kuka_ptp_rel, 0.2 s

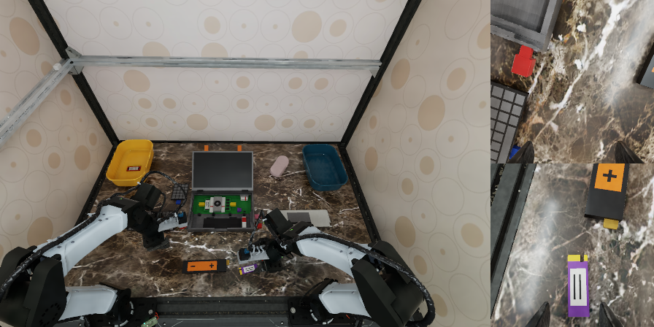R joints 36 74 30 -31 -31 -63, 130 -103 46, -13 56 -82, 98 21 -1, 41. L joints -17 76 45 -51 11 52, 213 205 76, 8 -23 -97, -94 -34 0, 62. Camera -129 -50 875, 65 -2 -76, -1 -100 2

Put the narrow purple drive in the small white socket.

R: PTP_REL {A1 2.02, A2 3.87, A3 -1.87, A4 6.81, A5 0.39, A6 1.61}
R: GRIP(40.4)
L: GRIP(62.2)
